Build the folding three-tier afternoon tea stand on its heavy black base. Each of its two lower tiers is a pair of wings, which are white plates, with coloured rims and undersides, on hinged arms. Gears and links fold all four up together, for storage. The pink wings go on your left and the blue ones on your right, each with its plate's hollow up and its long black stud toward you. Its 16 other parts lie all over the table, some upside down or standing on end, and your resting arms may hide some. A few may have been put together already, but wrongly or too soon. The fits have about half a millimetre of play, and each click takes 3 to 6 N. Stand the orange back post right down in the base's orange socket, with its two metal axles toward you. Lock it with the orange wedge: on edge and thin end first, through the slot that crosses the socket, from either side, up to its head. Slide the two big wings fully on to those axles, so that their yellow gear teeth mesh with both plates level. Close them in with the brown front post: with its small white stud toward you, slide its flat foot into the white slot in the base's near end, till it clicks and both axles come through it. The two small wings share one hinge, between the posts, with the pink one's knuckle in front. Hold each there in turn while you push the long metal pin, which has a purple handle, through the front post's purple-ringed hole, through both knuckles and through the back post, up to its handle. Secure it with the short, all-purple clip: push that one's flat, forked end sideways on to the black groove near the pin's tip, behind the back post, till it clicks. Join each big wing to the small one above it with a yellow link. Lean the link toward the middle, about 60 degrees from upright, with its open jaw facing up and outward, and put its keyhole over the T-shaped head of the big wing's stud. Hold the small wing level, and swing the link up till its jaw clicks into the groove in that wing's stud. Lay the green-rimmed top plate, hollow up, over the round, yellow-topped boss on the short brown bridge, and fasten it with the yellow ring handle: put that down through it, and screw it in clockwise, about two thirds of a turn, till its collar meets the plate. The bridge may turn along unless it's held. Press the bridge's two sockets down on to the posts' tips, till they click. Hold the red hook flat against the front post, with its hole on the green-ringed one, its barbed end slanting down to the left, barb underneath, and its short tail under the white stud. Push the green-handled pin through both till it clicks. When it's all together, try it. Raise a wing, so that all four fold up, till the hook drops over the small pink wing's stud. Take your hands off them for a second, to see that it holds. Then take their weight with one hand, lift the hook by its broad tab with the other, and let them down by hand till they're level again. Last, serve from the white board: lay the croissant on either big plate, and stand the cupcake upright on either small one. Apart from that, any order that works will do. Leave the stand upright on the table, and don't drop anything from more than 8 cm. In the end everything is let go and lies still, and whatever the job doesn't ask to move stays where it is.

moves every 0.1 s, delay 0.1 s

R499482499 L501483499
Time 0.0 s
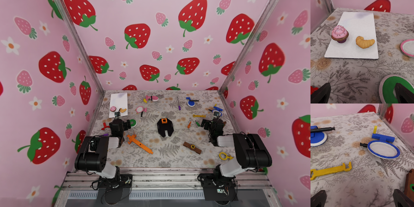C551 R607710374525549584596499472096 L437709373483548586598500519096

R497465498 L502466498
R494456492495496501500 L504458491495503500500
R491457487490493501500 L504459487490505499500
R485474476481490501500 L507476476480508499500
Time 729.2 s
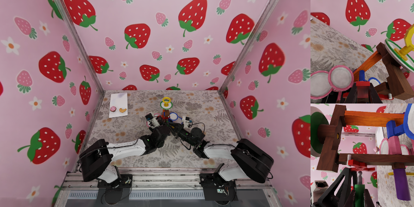C551 R521677349423503564505600501013 L508673357506522597583445507017

hold
R500502501
R500502500
R500502500
R501502501
R501502501
hold
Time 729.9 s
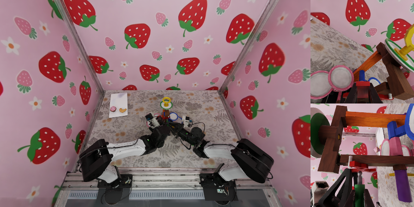C551 R521677350423503564505600501013 L508673357506522597583445507017

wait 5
R499502499
R499503499
R499503499
R499503500
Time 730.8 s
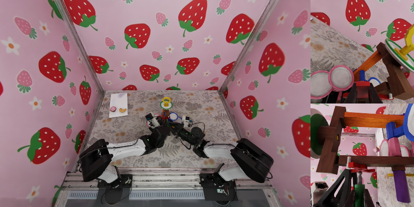C551 R521678350423504564505600500013 L508673357506522597583445507017

hold
hold
R500497499
R500496499
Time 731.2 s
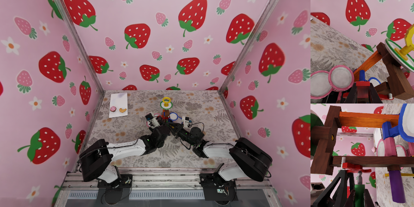C551 R521679350423505564506600499013 L508673357506522597583445507017

R500497499
R501498499
hold
hold
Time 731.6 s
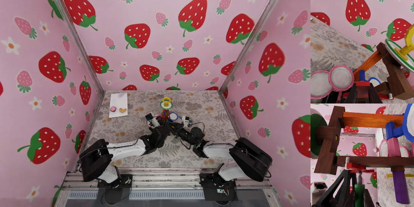C551 R521678350423503564505600501013 L508673357506522597583445507017

R500502499
R500502499
R500502499
R500502499
R500502499
R500502499
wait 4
R501500501
R501501502
R501501502
R501501503
R500500504
R500500504
R499500504
R500500505
R500500506
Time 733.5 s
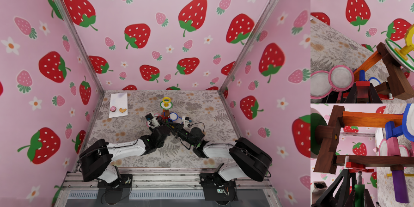C551 R521678350423504564505600501013 L508673357506522597583445507017

R500499507
R499498506
R499496505
R499495504
